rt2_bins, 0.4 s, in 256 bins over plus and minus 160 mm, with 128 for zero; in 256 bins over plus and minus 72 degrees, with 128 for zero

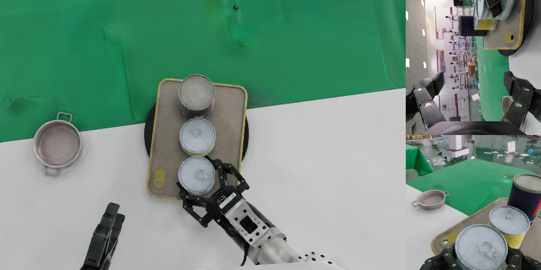R 326 22 109, 66 45 -60, 57 -82 1, 73. L 271 181 170, 90 -41 -16, -14 7 -99, 89. Camera 197 23 1196, 19 -2 -98, -13 -99 0

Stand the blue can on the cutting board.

0 128 128 126 128 128 128 133 128 128 128 128 128 128 63
